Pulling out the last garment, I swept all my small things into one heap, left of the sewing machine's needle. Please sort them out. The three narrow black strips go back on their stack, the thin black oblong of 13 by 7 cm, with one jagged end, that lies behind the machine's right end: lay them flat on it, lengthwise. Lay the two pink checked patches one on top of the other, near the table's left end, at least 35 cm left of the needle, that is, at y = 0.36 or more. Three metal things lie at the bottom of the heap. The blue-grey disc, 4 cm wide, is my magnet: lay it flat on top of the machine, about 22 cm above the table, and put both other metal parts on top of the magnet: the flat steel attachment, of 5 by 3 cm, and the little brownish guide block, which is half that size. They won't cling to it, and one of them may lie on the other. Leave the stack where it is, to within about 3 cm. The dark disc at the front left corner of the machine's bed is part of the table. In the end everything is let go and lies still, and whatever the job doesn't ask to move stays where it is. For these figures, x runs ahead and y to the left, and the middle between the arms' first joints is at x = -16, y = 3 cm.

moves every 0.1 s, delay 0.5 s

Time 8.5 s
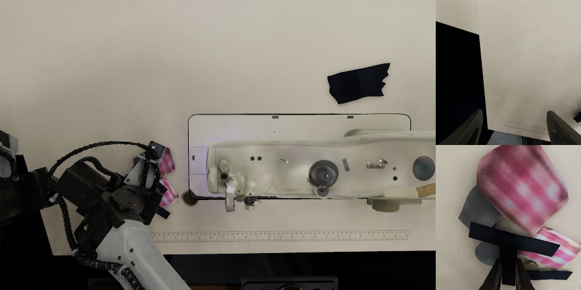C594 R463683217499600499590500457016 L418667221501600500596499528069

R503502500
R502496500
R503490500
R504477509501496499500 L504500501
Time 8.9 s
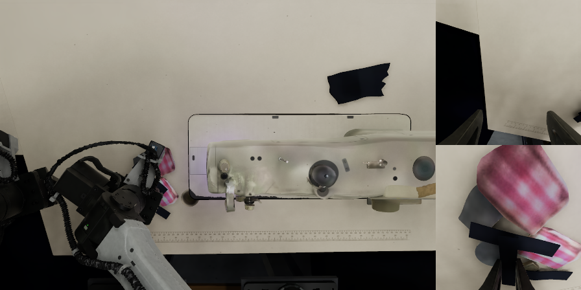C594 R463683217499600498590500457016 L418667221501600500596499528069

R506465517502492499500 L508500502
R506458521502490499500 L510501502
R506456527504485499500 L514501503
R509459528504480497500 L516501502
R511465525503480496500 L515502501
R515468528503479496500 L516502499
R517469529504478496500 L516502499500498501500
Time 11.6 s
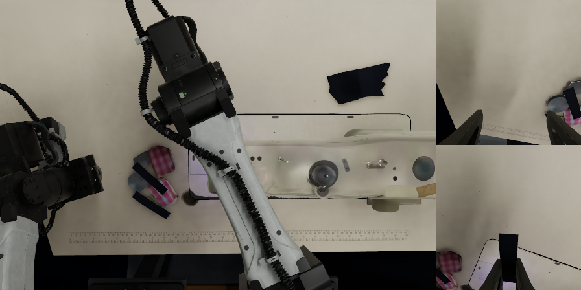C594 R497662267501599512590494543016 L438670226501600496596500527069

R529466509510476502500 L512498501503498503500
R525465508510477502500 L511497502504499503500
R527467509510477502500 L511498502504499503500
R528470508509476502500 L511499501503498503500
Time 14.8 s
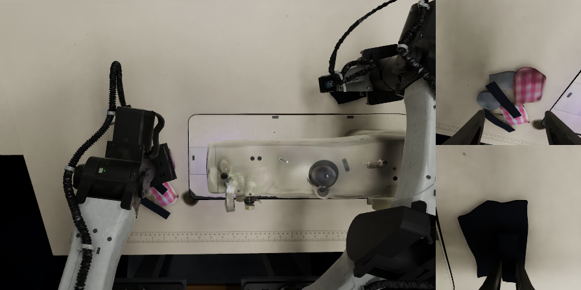C594 R580682275503600508484493598016 L470673230498600495596503527065

R492492505502499503500 L504504508504499502500
R492492505502499503500 L504507507504499502500
R492491505503499503500 L504509506503499502500
R492491505503499503500 L502507504502499502500
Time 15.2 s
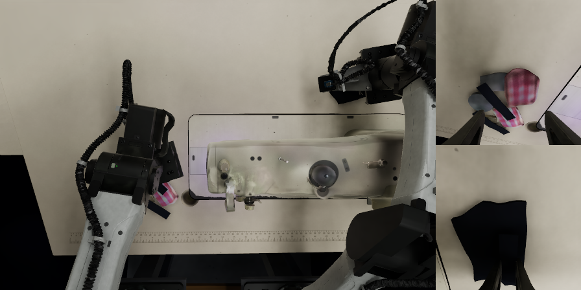C594 R580683275503600509483492598016 L472675231498600495596504527065

R492491505503499503500 L501506502
R493491505503499502500 L500504501
R494491504502499502500 L500503501
R495491504 L500503501
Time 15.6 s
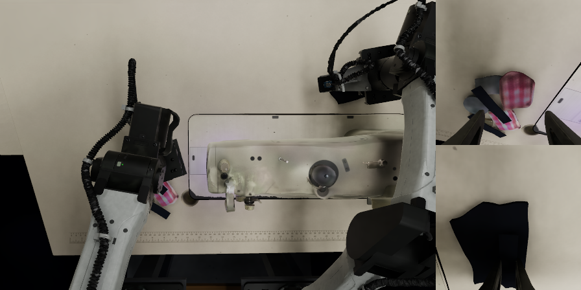C594 R580684275503600508483492598016 L474676232497600496596504528065

R497492503 L500503501
R499492502 L500503501
R500492502 L499503500
R501492502 L499503498
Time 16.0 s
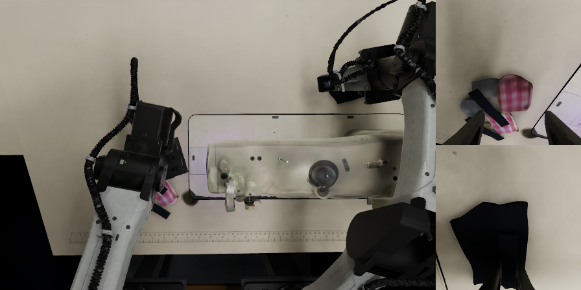C594 R579684275502600509483492598016 L474677232497600496596504528065

R501493501 L499502497
R500496498 L499502497
R499498497 L500501498
R499498497
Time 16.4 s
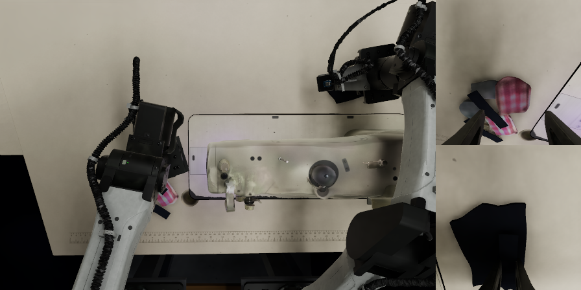C594 R579684276500600510483491598016 L474677233496600498596504528065

R500498498
R500498499
hold
hold
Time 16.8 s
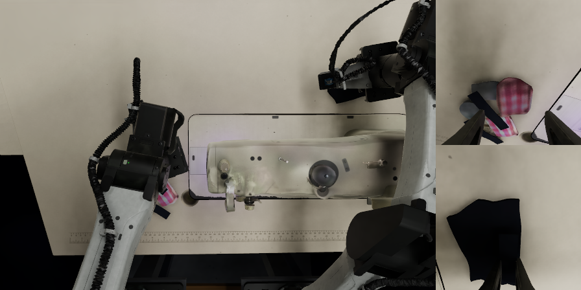C594 R579682277500599511483489598016 L474677233496600498596505529065

hold
hold
hold
hold
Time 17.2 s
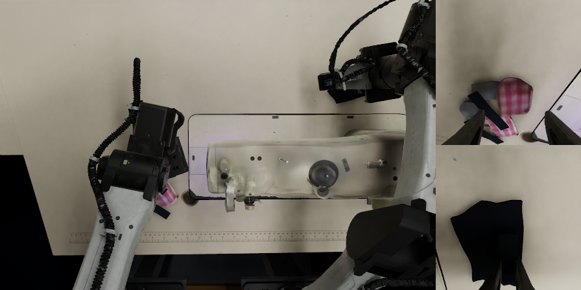C594 R579682276500600510483490598016 L474677233495600498596505529065

hold
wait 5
R500501499500500500514 L500506499
R500501499500500500511 L500512498
R500501499500500500506 L500515499
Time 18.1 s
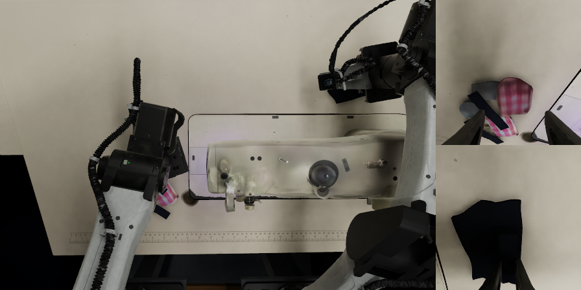C594 R579682276500599510483490598016 L474677233495600498596505529065

R500502499 L500515501
R500498499 L501511505
R500493499 L501509505
R500482501502500500500 L501507505
R500472504504500500500 L501506504
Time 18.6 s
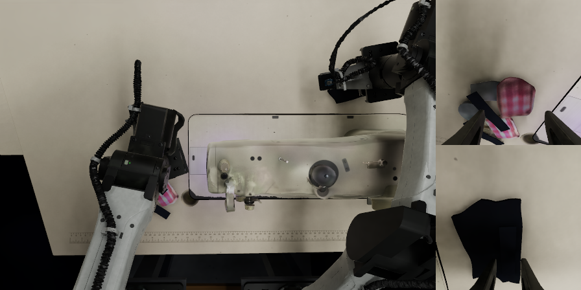C594 R579681276501599511483490598027 L474679232495600497596506529065

R500473506505500500500 L501504504
R501471507505500500500 L501502503
R500475506504500500500 L500502503
R500478505503500501500 L500502502
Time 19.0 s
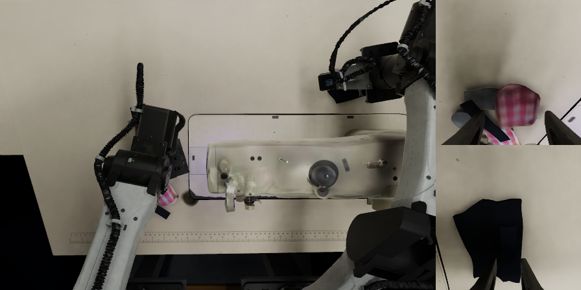C594 R579681276501599510483490598027 L474683231495600496596506529065

R499480505503500501500 L500502501
R499481505503500501500
R499482504503500501500 L500502501
R499483504503500501500 L500502501
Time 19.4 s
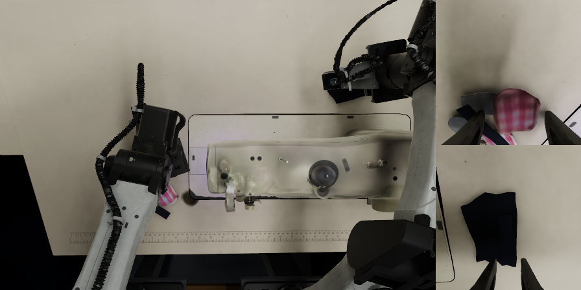C594 R579674277502599513483487598027 L474684232495600497596505529065

R499483505503500501500 L500502501
R499484505503499501500 L500502501
R499487505503499501500 L500502500
R499491504 L500503500
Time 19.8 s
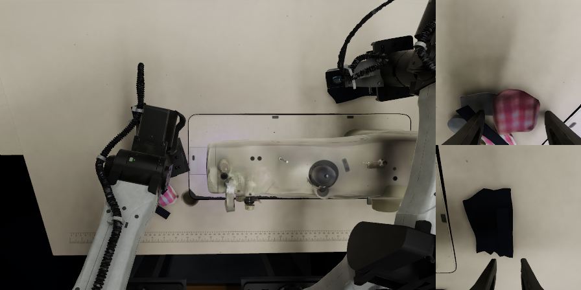C594 R579670277502599514483486598027 L474684232495600497596505529065

R499493504 L500503500500500500495
R499492505503500502500 L500503500500500500495
R499493505503500501500 L500503500500500499494
R499493505503500501500 L502502500500500499494
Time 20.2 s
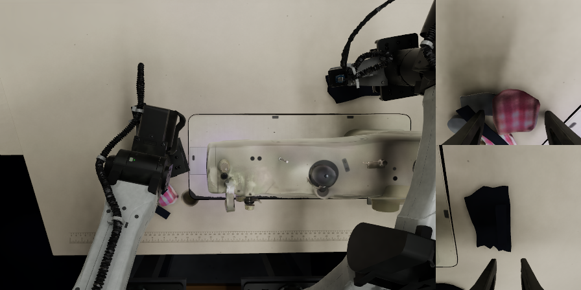C594 R579667277502599515483485597027 L474684232495600497596505529065

R499493505503500502500 L502502500500500499494
R499495504 L503502501500500498494
R499497502 L503502501500500498494
L504502501500500498494
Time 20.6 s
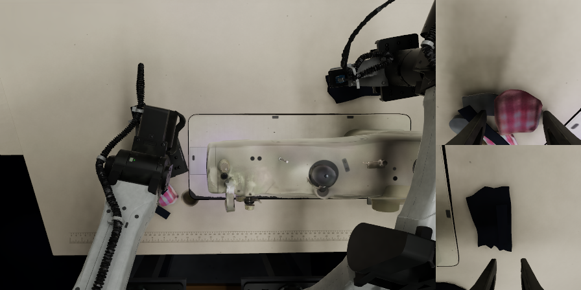C594 R579667277502599515483486598027 L473684232494600497596506529061

L504502501500500497494
L505502501500500497494
L505502501500500497494
L506502500500500496494
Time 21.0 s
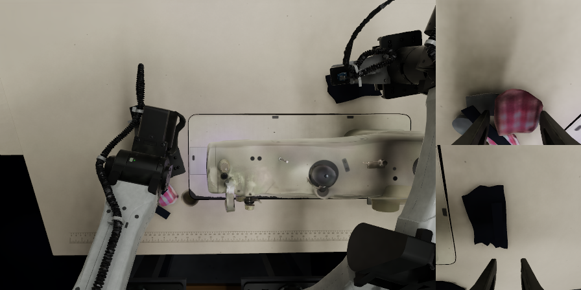C594 R579665279502598518483483597027 L472684232492600497596508528053

L506502501500500496494
L506502501500500496495
L506502501500500496495
L506496501500500496507
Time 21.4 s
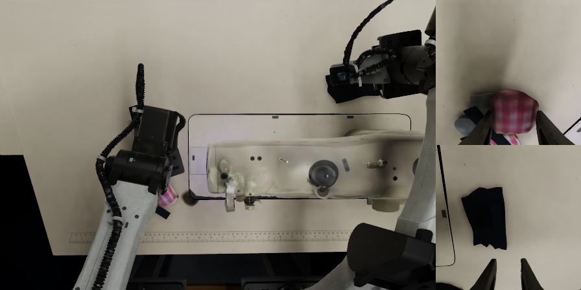C594 R578664279500598518483482597027 L472684232491600497595509528045

L506489501500500496500
R485501496499502500500 L498478503500500496500
R471501491500504501500 L489467506500500495500
R461501489500505501500 L483457508500501495500
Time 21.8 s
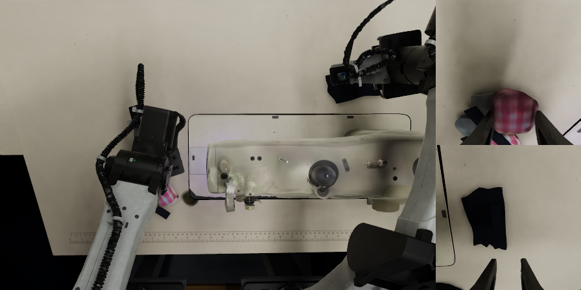C594 R578664279500598518483482597027 L472684232491600497595509528044

R455499496502507501500 L471458510501501496500
R456500502504510501500 L465462509502502496500
R460503502504513501500 L463467506501502496500
R461505501502514501500 L462471508501503496500
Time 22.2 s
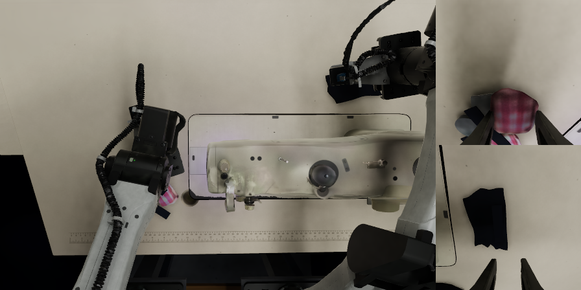C594 R578664278500598518483483597027 L472684232491600497595509528044

R461504503502515501500 L463474510502504496500
R461504504502515501500 L464478510502504496500
R460505503502515500500 L463483509501504496500
R460505502501515500500 L463487509500504496500
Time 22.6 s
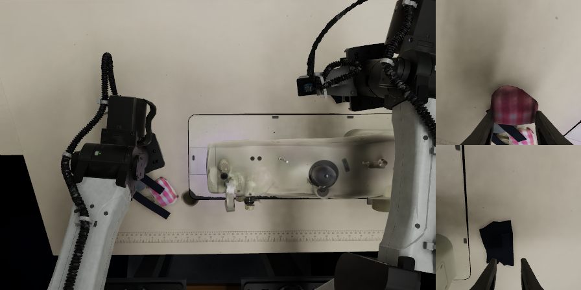C594 R562663272498599515487485598027 L462679235493600496595508530044

R461505503501515500500 L464490509499504496500
R461505504501515500500 L464489509499504495500
R461506504500516499500 L464486509500504495500
R462506505500516499500 L464484509500504495500
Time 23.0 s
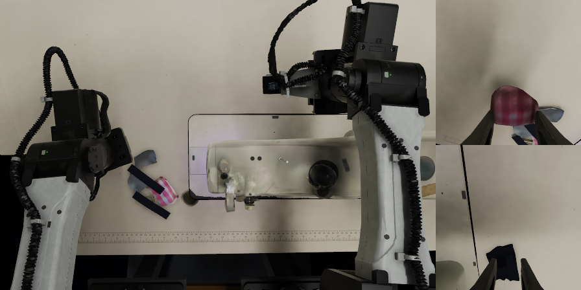C594 R547663271496599515496485599027 L449675238494600499595507531044

R461507506500516499500 L464484508500504496500
R461507507499516499500 L465485508500504495500
R462511505497515499500 L466486507500503495500
R461518503494515498500 L467490506499503495500
